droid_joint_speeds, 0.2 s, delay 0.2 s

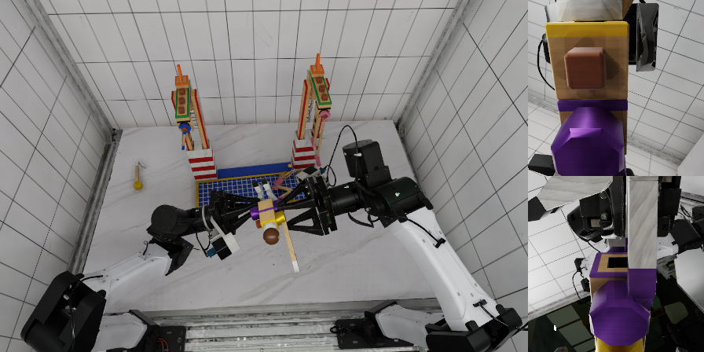R joints 22 72 81 -56 -71 63, 181 -60 364, -15 96 -24, -28 -28 -92, 62. L joints -33 77 35 66 49 54, 228 4 321, 9 -96 26, -28 -27 -92, 11. Camera -99 -2 933, 55 -2 -83, -4 -100 0

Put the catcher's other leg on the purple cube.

[0.13, -0.03, -0.11, 0.29, 0.09, 0.24, 0.33, 0.00, 0.00, 0.00, 0.00, 0.00, 0.00, 1.00]
